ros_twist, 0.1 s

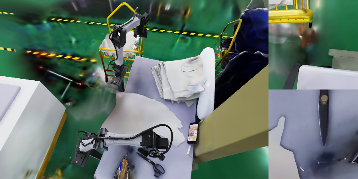R 413 -225 168, 0 -2 -100, -29 -96 2, 43. L 102 685 199, -3 28 -96, 99 17 2, 74. Camera 387 -390 1143, -15 48 -86, 95 31 1

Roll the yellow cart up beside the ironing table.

right_twist: {linear: {x: 0.000, y: 0.000, z: 0.000}, angular: {x: 0.00, y: 0.00, z: 0.00}}
right_gripper: {position: 0.044}
left_twist: {linear: {x: -0.081, y: 0.037, z: -0.052}, angular: {x: -0.08, y: -0.06, z: 0.39}}
left_gripper: {position: 0.073}
